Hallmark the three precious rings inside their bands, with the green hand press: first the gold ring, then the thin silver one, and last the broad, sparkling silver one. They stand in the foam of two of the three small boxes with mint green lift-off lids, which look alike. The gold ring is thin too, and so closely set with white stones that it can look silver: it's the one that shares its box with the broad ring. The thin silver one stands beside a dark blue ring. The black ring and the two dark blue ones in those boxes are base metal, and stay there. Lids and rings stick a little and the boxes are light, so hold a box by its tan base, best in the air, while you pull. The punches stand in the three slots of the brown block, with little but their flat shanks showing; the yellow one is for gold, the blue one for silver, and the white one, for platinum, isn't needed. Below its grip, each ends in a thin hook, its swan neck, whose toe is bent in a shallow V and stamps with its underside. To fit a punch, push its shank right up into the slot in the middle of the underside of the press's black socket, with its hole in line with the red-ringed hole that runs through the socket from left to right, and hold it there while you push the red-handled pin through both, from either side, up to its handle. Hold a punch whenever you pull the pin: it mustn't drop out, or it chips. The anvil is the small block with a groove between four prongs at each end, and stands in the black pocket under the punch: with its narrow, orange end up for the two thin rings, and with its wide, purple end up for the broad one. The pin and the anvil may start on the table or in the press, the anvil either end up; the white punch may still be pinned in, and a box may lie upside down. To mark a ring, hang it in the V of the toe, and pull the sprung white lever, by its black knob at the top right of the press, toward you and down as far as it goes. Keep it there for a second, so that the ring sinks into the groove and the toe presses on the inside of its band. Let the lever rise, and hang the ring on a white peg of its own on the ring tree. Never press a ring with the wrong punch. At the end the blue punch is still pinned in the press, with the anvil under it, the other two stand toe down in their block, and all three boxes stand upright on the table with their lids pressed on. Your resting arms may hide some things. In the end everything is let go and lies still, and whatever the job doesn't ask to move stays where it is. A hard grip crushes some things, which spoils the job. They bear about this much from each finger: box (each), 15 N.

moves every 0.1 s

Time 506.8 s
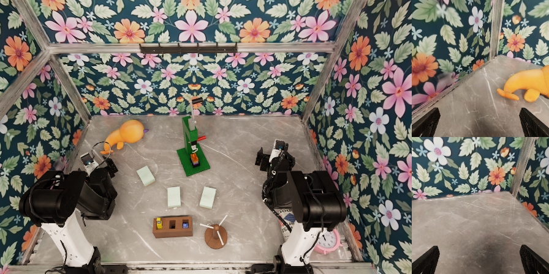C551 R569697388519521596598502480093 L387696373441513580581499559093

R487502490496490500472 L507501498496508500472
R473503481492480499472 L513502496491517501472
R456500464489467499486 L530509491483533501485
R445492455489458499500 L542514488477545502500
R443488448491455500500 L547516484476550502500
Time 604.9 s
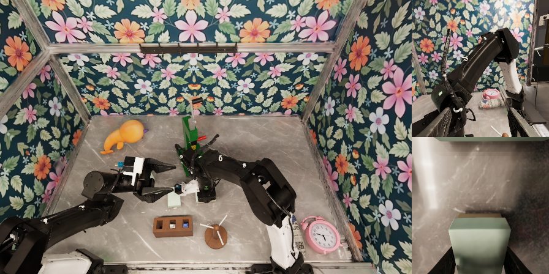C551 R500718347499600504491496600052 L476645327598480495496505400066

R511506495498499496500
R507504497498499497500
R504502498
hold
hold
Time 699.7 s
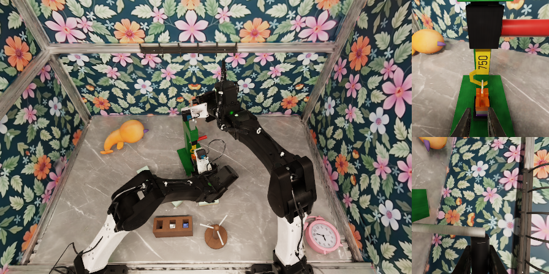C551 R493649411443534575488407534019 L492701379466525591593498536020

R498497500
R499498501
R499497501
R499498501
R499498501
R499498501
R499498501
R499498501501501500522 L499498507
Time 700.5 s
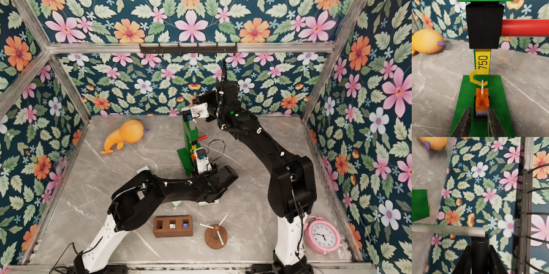C551 R493649411442534574488407534022 L492701379466525591593498536020

R500498501501501500522 L497497515
R501496501502501501514 L498498517
R503487500503502502500 L496500519
R508483492503502501500 L495503518
R514480485502502501500 L495505516
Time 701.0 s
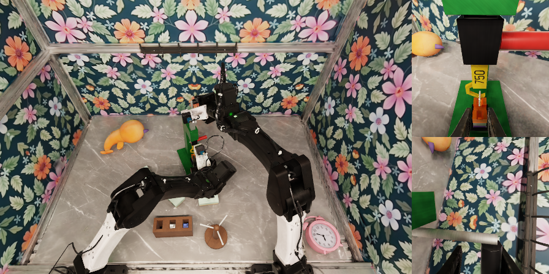C551 R492652411441535573487407534040 L491700384466524591593497536020

R518478479 L497505511
R521476476 L499504507
R517479483 L499504504
R512482489 L499504503
R510482495503502502500 L499504503
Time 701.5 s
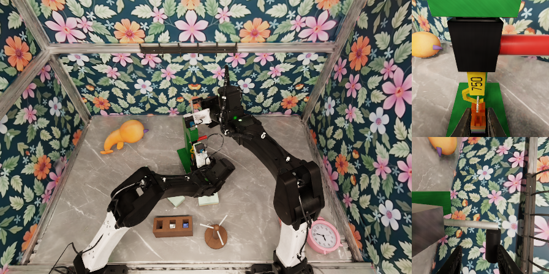C551 R495651405441537572486408536040 L491700385467524591594497535020

R509479497504502502500 L498505503
R509478498504502502500 L498504502
R509477498504502502500 L498503502
R508477498504502502500 L499501501
R506478498505502502500
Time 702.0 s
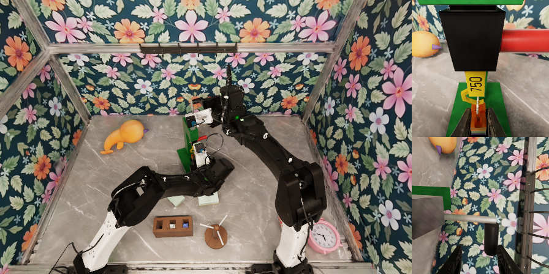C551 R496650405442537572486408536040 L490701386467525591594498535020

R502483499504501502500
R500491501
R499497503
R499499503
R499499503
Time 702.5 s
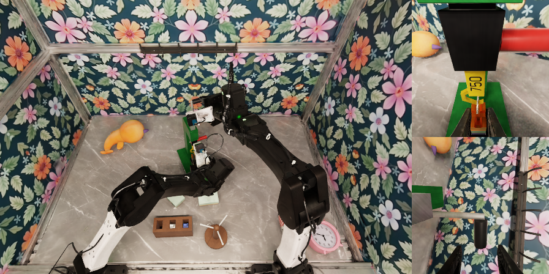C551 R497646404442534574487407533040 L490701386467525591594498535020

R499499503
R499500503
R499501502
R499501502
R499502502
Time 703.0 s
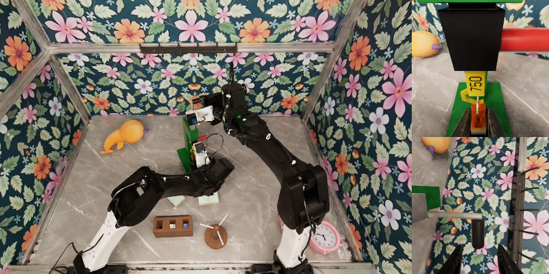C551 R497645404441533574488406532040 L490701386467525591594498535020

R500502502
R500502501
R499503501
R499504501
R499504501 L500500500500501500495
R500504501 L500500500500501500495
